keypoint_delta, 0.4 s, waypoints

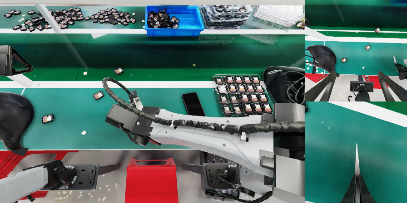R -46 510 161, -10 88 46, 95 -5 30, 9. L -365 253 210, -3 90 43, 100 1 4, 93. Camera 562, 1 91 42, 100 -1 0

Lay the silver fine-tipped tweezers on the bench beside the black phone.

R634498540508493515493496505 L500500500505500500496500500
